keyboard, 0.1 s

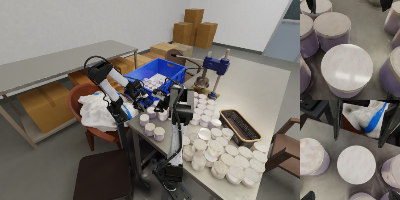R 50 615 700, -63 72 30, 42 -1 91, 77. L -32 670 754, 71 47 -53, -57 -7 -82, 77. Camera 732, 0 62 78, 100 0 0

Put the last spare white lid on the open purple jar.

R> a1 x1 L> a2 r7 w2 i1 q1 j1
